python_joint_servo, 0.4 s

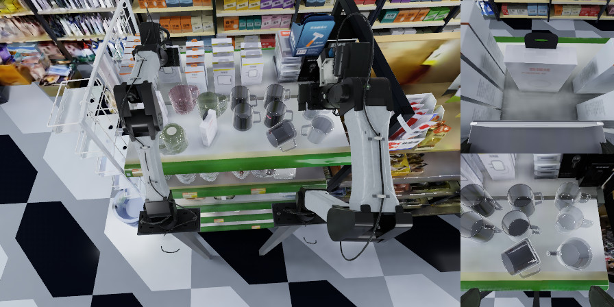R joints -5 61 79 -69 -4 -4, 259 -241 296, 64 1 -77, 1 -100 -1, 92. L joints 2 131 117 -30 1 1, 621 250 150, 73 1 -69, 1 -100 0, 83. Camera -188 23 827, 47 -2 -88, -6 -100 -1
right.servo_j([-0.086, 1.064, 1.385, -1.202, -0.062, -0.065])
right.gripper.move(0.092)
left.servo_j([0.040, 2.286, 2.043, -0.516, 0.021, 0.013])
left.gripper.move(0.083)

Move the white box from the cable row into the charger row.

left.servo_j([0.042, 2.001, 1.999, -0.665, 0.021, 0.015])
left.gripper.move(0.077)
